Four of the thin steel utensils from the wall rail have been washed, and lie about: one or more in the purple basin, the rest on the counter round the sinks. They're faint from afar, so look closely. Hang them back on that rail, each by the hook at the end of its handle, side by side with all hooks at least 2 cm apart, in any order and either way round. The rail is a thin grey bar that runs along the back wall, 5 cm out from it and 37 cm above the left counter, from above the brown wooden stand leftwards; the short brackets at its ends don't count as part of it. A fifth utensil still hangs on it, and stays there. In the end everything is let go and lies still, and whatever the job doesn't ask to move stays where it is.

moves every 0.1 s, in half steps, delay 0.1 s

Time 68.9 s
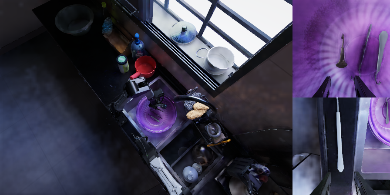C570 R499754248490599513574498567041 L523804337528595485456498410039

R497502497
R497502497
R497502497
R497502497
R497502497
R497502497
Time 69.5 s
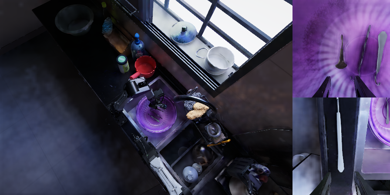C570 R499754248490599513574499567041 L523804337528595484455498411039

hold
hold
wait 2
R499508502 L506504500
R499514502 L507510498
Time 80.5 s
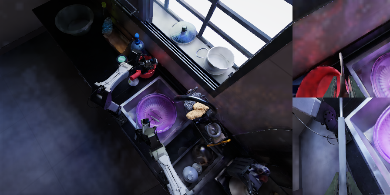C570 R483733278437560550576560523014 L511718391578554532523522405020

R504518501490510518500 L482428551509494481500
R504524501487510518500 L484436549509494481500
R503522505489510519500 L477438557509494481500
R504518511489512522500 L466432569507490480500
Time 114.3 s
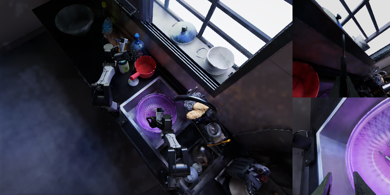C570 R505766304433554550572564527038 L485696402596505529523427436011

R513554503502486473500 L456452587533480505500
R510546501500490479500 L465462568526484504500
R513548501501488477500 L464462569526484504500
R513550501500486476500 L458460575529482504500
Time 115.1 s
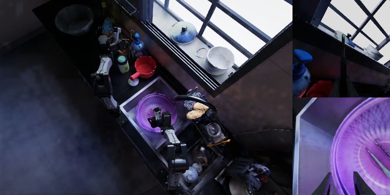C570 R508775305440567543580547538038 L475690423591500542534443426011

R518556497500484473500 L446460586536476505500
R515546498500488479500 L457470568524480503500
R517548496498486477500 L455470567524478503500
R520550496497482476500 L450464573531478503500
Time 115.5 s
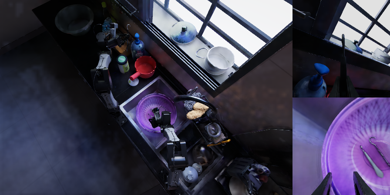C570 R510780305445573540582538543038 L470688433588496548541453422011

R521552497497482476500 L444462576533476505500
R525556498498478472500 L438470581534472503500
R527556497498476472500 L435468581537470503500
R525552498498478475500 L441470571533474502500
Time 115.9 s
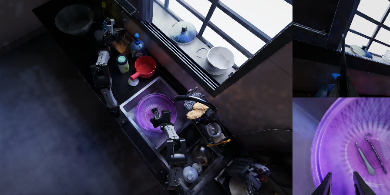C570 R513785306451580534581528551038 L462686445583488555549467419011

R530554497498476472500 L438474574533472502500
R532556496497472470500 L437472578537472503500
R527548494497478476500 L449474562530476502500
R528550495497474476500 L449480564528474501500
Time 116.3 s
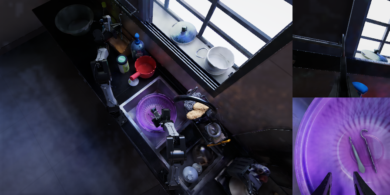C570 R517791307458586528577518561038 L455685455577481561557479421011

R532554494495472472500 L451478571534474500500
R538556496495470469500 L458482582534474500500
R538554493494470471500 L466494579525476498500
R528544492496476478500 L474492560520480499500
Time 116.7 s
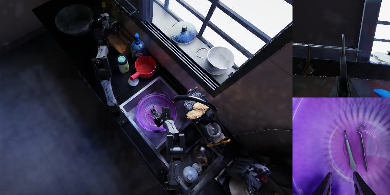C570 R522796307466592522570509571038 L451687466572474564564490424011

R525540493496480480500 L486484546520484499500
R522538490493482483500 L493478539517488499500
R520538489492484485500 L497482537514488499500
R516534488492490488500 L499488528511490499500
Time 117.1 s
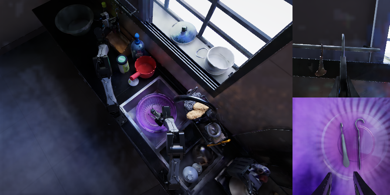C570 R525798308472594519563503577038 L449687472569471566567494426011

R515532486492492491500 L502490525508492499500
R512532486492492491500 L502490523508492499500
R512532486491492492500 L502488523508492499500
R512532484491494492500 L502490523508494499500
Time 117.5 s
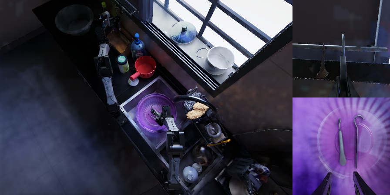C570 R526799309476595518560500580038 L451688475569470566568495427011

R510532485491494492500 L503490524507494498500
R512530486491494492500 L504492522507494498500
R510530485492496493500 L503490518507494498500
R506528484493498496500 L499488513507494498500
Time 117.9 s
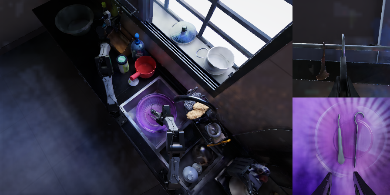C570 R527800309478596517558499582038 L452689477569470566568495426011

R504526483491498498500 L496486510507492498500
R504526483491500498500 L494484510507492498500
R503526484491500498500 L495484509507494498500
R502526483491500498500 L495484509506494500500
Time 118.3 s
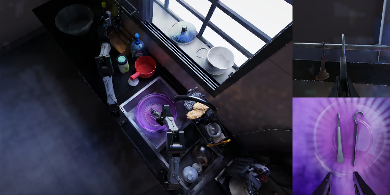C570 R528800309479596517557498582038 L452689477569470566568495427011

R502526483492500501500 L495484509506494500500
R502526483492500501500 L496484507507494498500
R502526483492500501500 L496482507507494498500
R500526482492500501500 L496484507507494498500
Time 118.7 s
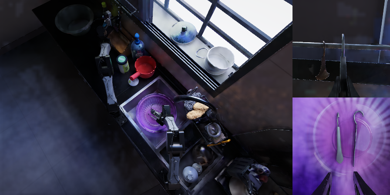C570 R528800309479596517557498582038 L452689477569470566568495427011

R500526482492500501500 L496484507507494498500
R499526483492500501500 L496484507507494498500
R499526483492500501500 L496484507507494498500
R499526483492500501500 L496484507507494498500
R499526483492500501500 L498486506506496500500
R499526483492500501500 L497492503
R499520483493500499500 L499496502
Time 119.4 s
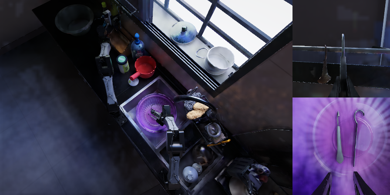C570 R528802308479597515557499582038 L452687478567468567569496428011

R498510490
R498502496
R498502496
R498502496
R498502496
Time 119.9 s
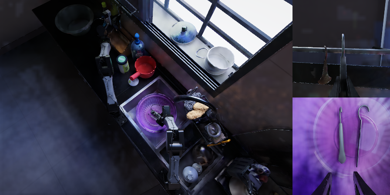C570 R528803307479597514557500582038 L452687478567468567570497428011

R498502496
R498502496
R498502496
R498502496
R497508497 L503500503
R494512500 L505500504
R492526503 L511502509
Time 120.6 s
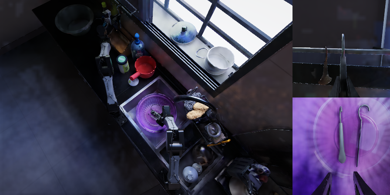C570 R528804307479597513557501582038 L452687478567468567570497428011

R489534509500498500500 L516502512
R486544517 L524504515
R483548520 L527504518
R481546515 L525510517
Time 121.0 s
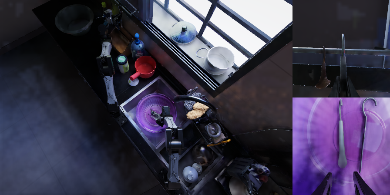C570 R528811308479597512557502582038 L455688481567468567569496428011

R482542511 L521516516
R487532512 L512522511
R488526514 L506524508
R489524509 L503520505
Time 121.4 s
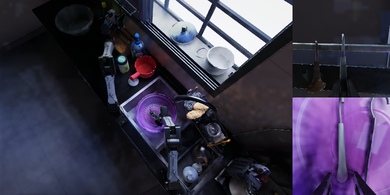C570 R526816310479597513556501583038 L458691483567468567569496428011

R490526499 L503516503
R491526492 L503512500
R492526488 L503510500
R493526486496500499495 L503510500
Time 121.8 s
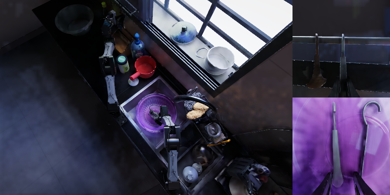C570 R526817311479597515556499583038 L458692484567468567570497429011

R493526486494500500495 L503510500
R493526486496500499490 L503508500
R495524485496500499490 L503508500
R496524483496500499490 L501508498
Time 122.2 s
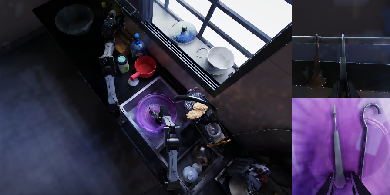C570 R525817312478596515556499583026 L458692484567468567570497429011

R499524483496500499490 L503508500
R499524483494502498490 L503510500
R499524483494502498491 L501510498
R499524483494502498495 L503510500
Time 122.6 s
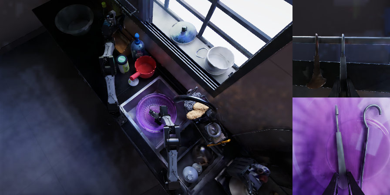C570 R525817312478596515556499583018 L458692484567468567570497429011

R499524483494500498495 L503510500
R499524483494500498495 L503510500
R499524483494502498505 L503508500
R499524483 L501508498
R499524483 L501510498
R499514483 L503510500
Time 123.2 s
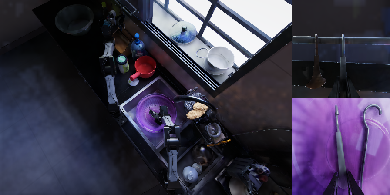C570 R525817312478596515556499583017 L458692484567467567570497429011

R499504483 L502510501
R499480483 L502510501
R499456486 L500510500
R498458487 L500510500
R497440500 L500508500
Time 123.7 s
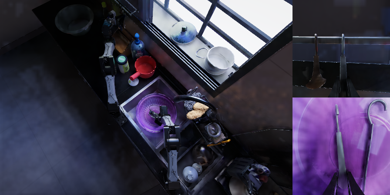C570 R525817309479597511556503583018 L458692484567467567570497429011

R496426507 L500508500
R497416513507500501500 L500508500
R494420522511500502500 L500508500
R493424523513500503500 L500508500
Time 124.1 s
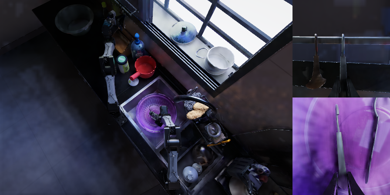C570 R526812308480598509556504583018 L458692484567467567570497429011

R493430518511500502500 L501508498
R493434515509500502500 L500510500
R493434515509500502500 L502510501
R493436518509500502500 L502510501
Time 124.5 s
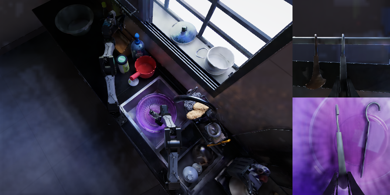C570 R526809308480598509556504583018 L458692483567467567570498429011

R491434519511500502500 L502510501
R492432522511500502500 L502510501
R493434520511500502500 L500510500
R493440520511500502500 L500508500
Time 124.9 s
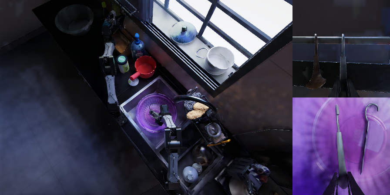C570 R526807308480598508556504583018 L458692484567467567570498429011

R493446520511500502500 L502508501
R491448519511500502500 L500508500
R493448518511500502500 L500508500
R493454515509500502500 L500508500
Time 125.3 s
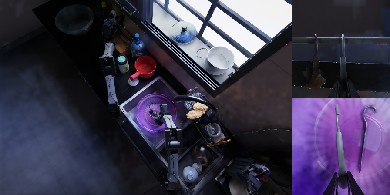C570 R526804309480597510556503583017 L458692484567467567570498429011

R494466510506500502500 L500508500
R493470508506500502500 L500508500
R494470510506500502500 L500508500
R493470508506500502500 L502508501
